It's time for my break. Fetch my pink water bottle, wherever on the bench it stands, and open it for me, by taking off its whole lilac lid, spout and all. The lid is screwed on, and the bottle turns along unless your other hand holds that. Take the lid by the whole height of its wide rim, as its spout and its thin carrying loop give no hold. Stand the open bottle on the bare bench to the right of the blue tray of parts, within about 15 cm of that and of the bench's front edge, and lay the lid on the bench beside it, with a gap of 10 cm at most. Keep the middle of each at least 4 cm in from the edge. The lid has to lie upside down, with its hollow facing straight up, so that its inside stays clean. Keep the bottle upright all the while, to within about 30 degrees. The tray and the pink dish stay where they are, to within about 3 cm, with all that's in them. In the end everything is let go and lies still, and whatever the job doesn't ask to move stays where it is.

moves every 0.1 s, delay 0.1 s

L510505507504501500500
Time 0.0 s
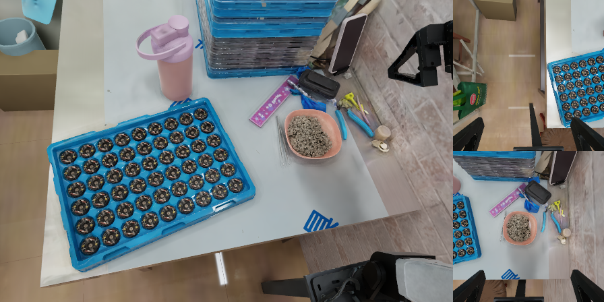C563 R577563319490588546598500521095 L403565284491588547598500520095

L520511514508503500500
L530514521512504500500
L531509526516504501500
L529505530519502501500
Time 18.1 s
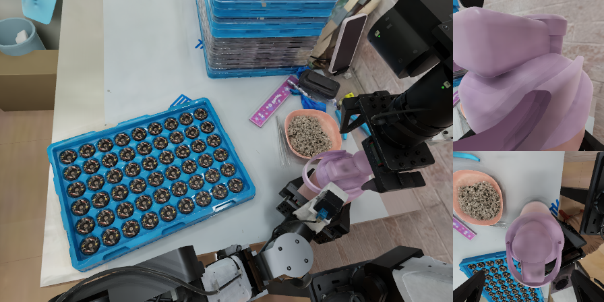C563 R561589295499600506519506402095 L563615294565497576576502435082

L500503500
L500503500
R502507499497502500500 L500503500
R505515498493503499500 L500503500
R505521498493503499500 L500503501
R503521500495503500500 L500503500
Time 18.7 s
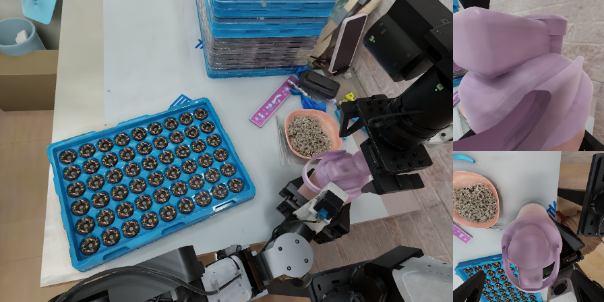C563 R562591294502600502518501402095 L563615294565497576576502435082

R500518502 L500503500
R498515504501501503500 L500503500
R497514504502501503500 L500503500
R497512504503501504500 L500503500
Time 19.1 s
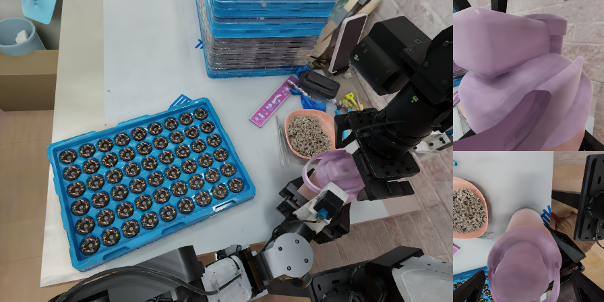C563 R564598293504600496516496401095 L563615294565497576576502435082

R497510504503501504500 L500503500
R497507504504500504500 L500503500
R496505504504500504500 L500502500
R497505504503501504500 L500503500
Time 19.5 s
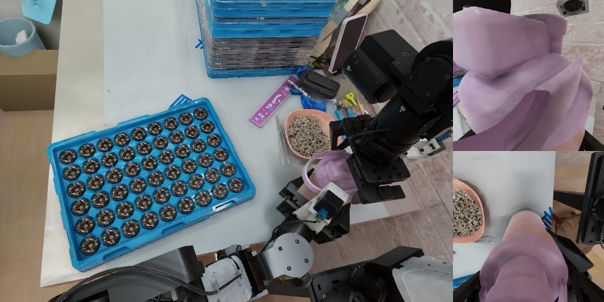C563 R564602293504600496516496401095 L563615294565497576576502435082

R497506504503501504500 L500503500
R497506503503501503500 L500502500
R497503503503500503500 L500502500
R497500503503500504500 L500502500
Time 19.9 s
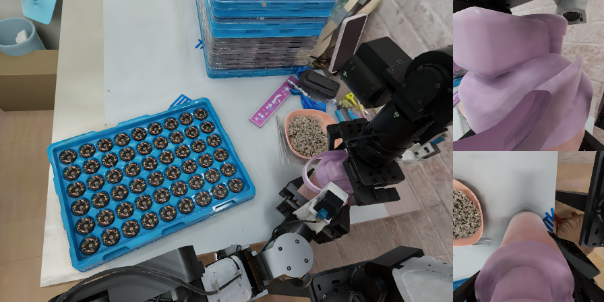C563 R564605293504600496516496401095 L563615294565497576576502435082

R497498503503500504500 L500502500
R497498502502500503500 L500502500
R497498502502500503500 L500502500
R497498502502500503500 L500502500
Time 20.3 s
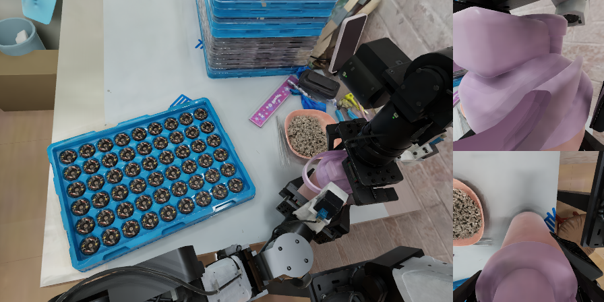C563 R563605293503600497516497401095 L563615294565497576576502435082

R498498501502500503500 L500502500
R499498501 L500502500
L500502500
L500502500
